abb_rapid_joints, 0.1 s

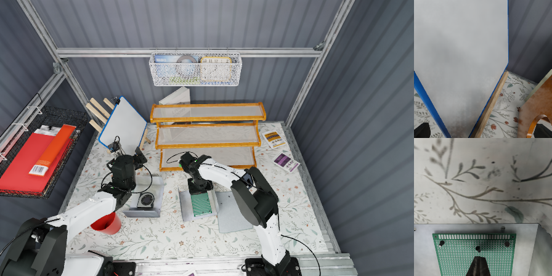R joints 42 121 87 -54 2 31, 304 -36 29, 6 2 -100, 18 -98 -1, 0. L joints -18 80 38 23 -34 -24, 407 269 191, 92 29 -28, 35 -91 21, 92. Camera -79 -46 880, 63 -3 -77, -3 -100 1
T_ROB_R: MoveAbsJ [42.2,120.6,87.4,-53.8,1.8,31.5], vmax, fine, tool0;
T_ROB_R: g_MoveTo 0.0;
T_ROB_L: MoveAbsJ [-18.1,80.3,37.7,22.9,-33.9,-24.0], vmax, fine, tool0;
T_ROB_L: g_MoveTo 92.4;

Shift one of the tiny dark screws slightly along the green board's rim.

T_ROB_R: MoveAbsJ [42.2,123.0,88.9,-54.5,1.6,31.4], vmax, fine, tool0;
